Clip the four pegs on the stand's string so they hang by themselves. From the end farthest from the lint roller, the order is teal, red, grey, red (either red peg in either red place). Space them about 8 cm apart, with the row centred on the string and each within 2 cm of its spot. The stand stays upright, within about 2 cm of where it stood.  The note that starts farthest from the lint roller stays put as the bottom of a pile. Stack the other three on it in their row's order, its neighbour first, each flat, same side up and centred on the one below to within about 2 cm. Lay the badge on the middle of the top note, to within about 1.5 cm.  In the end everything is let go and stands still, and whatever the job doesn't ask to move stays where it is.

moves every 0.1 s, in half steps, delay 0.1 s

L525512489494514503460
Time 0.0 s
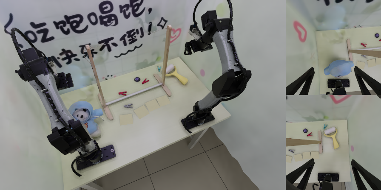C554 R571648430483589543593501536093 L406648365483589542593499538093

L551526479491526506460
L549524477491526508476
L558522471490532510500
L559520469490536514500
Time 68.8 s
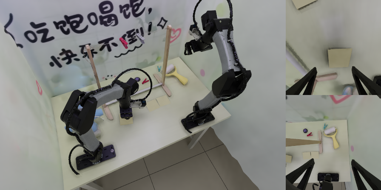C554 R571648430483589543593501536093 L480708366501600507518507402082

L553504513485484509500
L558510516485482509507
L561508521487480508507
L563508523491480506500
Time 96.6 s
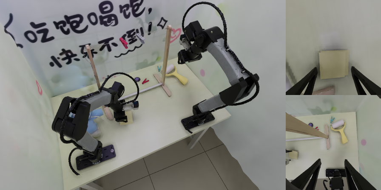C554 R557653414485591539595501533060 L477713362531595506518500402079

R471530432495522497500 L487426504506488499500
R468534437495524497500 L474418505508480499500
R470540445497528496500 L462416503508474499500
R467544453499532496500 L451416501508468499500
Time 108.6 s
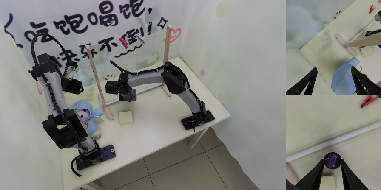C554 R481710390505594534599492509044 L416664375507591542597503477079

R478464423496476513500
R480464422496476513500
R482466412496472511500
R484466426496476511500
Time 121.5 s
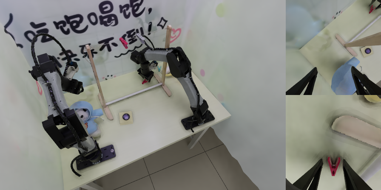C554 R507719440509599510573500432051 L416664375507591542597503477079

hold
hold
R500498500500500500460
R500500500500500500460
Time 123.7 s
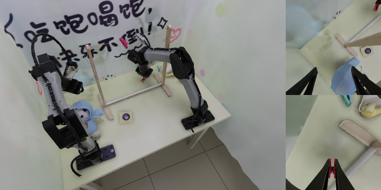C554 R505709437509597524586504449016 L416664375507591542597503477079

R500506500
R502506498
R502506498
R500506498
hold
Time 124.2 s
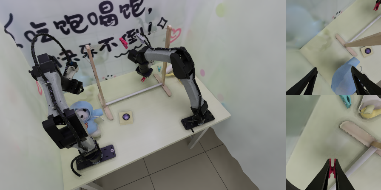C554 R505709437510597524586504449016 L416664375507591542597503477079

hold
R497486496506486497500
R492470491513470496500
R491454485521458494500
R485436482528450497500
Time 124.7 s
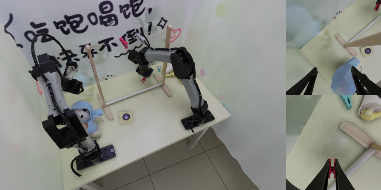C554 R506708437510596526589503454016 L416664375507591542597503477079

R483426487530448499500
R486428490532448498500
R490432492532448496500
R492432489532448496500
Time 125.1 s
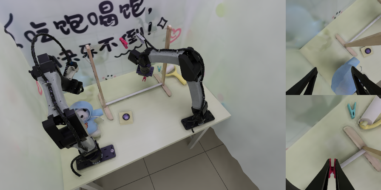C554 R506699432503592540597506478016 L416664375507591542597503477079

R492428489532448498500
R494422489533448500500
R496420487533448500500
R497418484533448500500
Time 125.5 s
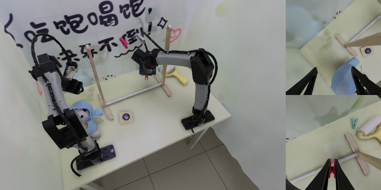C554 R508688428492585552600505507016 L416664375507591542597503477079

R499420482533446500500
R501420482535446500500
R501420482535448500500
R498418480535448502500
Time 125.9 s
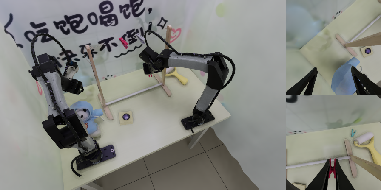C554 R511678425480578559596502529016 L416664375507591542597503477079

R498418480535448502500
R500420478535446502500
R497422474535446504500
R495424474535446504500
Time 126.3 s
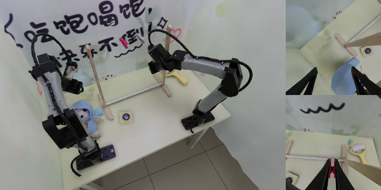C554 R515666421466568565586494550016 L416664375507591542597503477079

R493426475537446503500
R492424477537446501500
R490426479539448501500
R488426480539448501500
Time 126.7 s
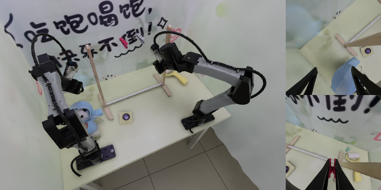C554 R518656417451557566572483567016 L416664375507591542597503477079

R486430480541448501500
R486428480541448501500
R482428481543448502500
R480428479543448502500
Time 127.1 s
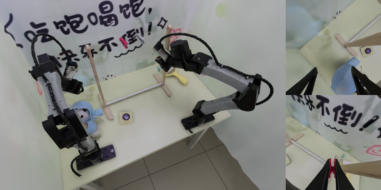C554 R521648415439547564556468576016 L416664375507591542597503477079

R478430478545446502500
R478430478545446502500
R478428478547446502500
R479426475549446503500
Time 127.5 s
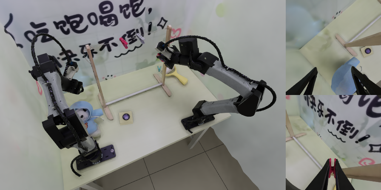C554 R521640414427537558537451579016 L416664375507591542597503477079

R481420473550446505500
R482414471552448507500
R486410468554448508500
R490406465557446510500
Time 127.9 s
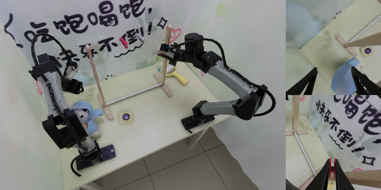C554 R522635413419531550522437575016 L416664375507591542597503477079

R494404465557448510500
R497406460559448510500
R498410456559448510500
R502418455559448510500
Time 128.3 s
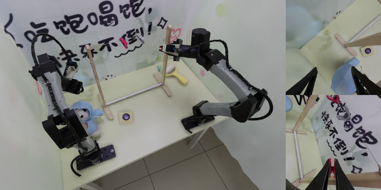C554 R523627412411520540510422562016 L416664375507591542597503477079

R506422452559448510500
R507426450559448510500
R509428450558448508500
R511434449558448508500
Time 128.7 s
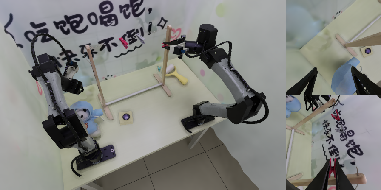C554 R526619409404510527502410543016 L416664375507591542597503477079

R513438451558450508500
R514448453558450506500
R502458465546456506500
R491466473538464505500
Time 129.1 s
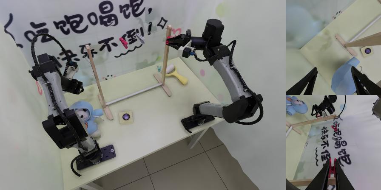C554 R529612405401504512499402519016 L416664375507591542597503477079

R485474482527472505500
R486474490525476504500
R484474493523478504500
R486474490521480502500
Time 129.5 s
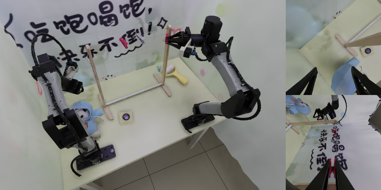C554 R527610406400502502498400508016 L416664375507591542597503477079

R491480485515484503500
R494482487511488502500
R496486487507488503500
R496488487505490503500
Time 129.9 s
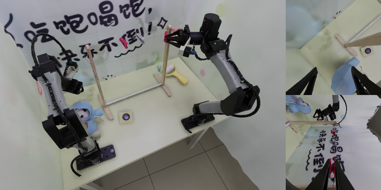C554 R526609406400502500498400504016 L416664375507591542597503477079

R496488487505490503500
R498490486502490502500
R498492490500492500500
R499494494500494500500
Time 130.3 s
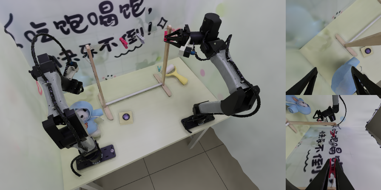C554 R526608405400501497499400501016 L416664375507591542597503477079

R500496498
hold
hold
hold
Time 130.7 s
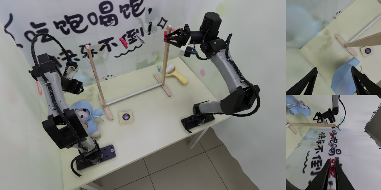C554 R526608404400501495499400501016 L416664375507591542597503477079

hold
R489502506
R481502508
R481502509
R482502513
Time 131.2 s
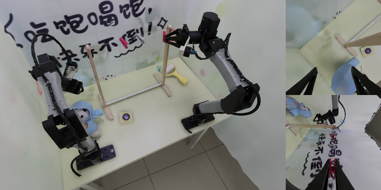C554 R524608404400501492499400502016 L416664375507591542597503477079

R484500515502506502500
R482498515502506502500
R485496517502506502500
R485496517502506502500
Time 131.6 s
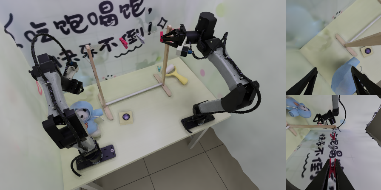C554 R521609405400501492498400502016 L416664375507591542597503477079

R487496517502506502500
R490494514504506501500
R494494511504506501500
R497494509504506501500
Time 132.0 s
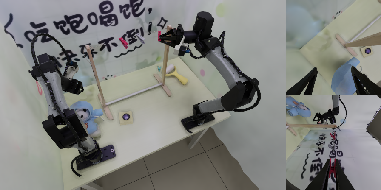C554 R519609406400502492498400503016 L416664375507591542597503477079

R499496506502506502500
R499496508502506502500
R499496506502506502500
R501498504
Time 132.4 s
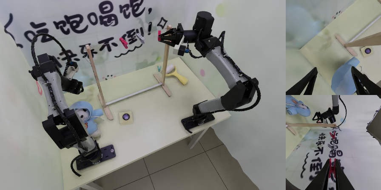C554 R519609406400501493498400502016 L416664375507591542597503477079

R500498502
hold
hold
hold
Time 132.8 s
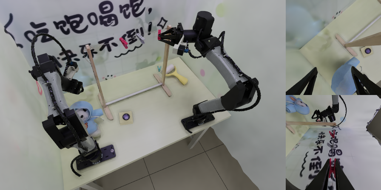C554 R519608407400501495499400501016 L416664375507591542597503477079

hold
hold
R500504500
R500506502
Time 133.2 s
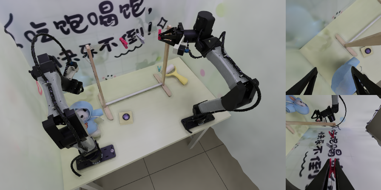C554 R519608407400501495499400501016 L416664375507591542597503477079

R500504502
R500504502
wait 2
R498502502
R498502502
R495502505
R493502507
R492502510
R490502512
R490500512
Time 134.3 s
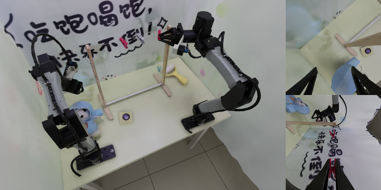C554 R519609407400501495499400502016 L416664375507591542597503477079

R490496510
R490494512
R490496514
R489496518
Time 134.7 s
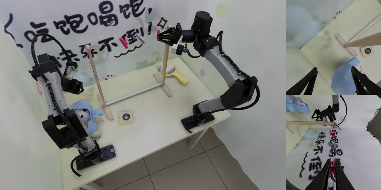C554 R518609409400501494499400501016 L416664375507591542597503477079

R489496520
R491496516
R494496511
R495496507
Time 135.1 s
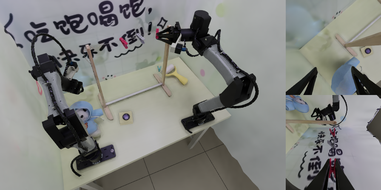C554 R517609410400501494499400501016 L416664375507591542597503477079

R497496507
R497496507
R497496507
R497496505
R498496502
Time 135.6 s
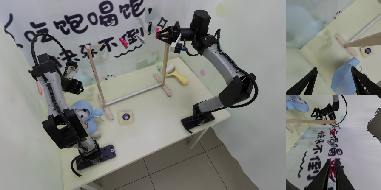C554 R516609411400501494499400501016 L416664375507591542597503477079

hold
hold
hold
hold
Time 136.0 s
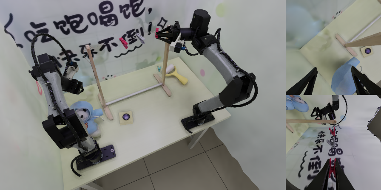C554 R516608411400501495499400502016 L416664375507591542597503477079

R500500498502498500529
R500500498502498500529
R500500498502498500518
hold
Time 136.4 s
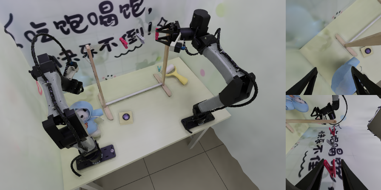C554 R516609412400501495499400502043 L416664375507591542597503477079

hold
hold
R516498489
R531498480
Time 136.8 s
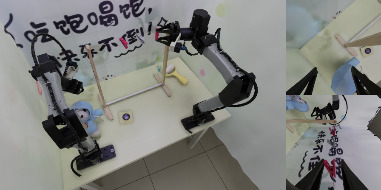C554 R516609412400501495498400502043 L416664375507591542597503477079

R544508476492510501500
R552520470484520501500
R535538481473528499500
R517544503465536500500
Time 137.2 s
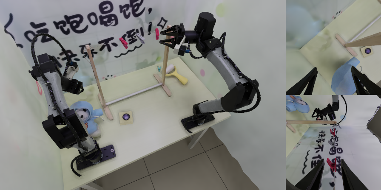C554 R522609407400501499499400503043 L416664375507591542597503477079

R501558526457542500493
R493566538451544501493
R491564542452546503500
R494558544454550506500
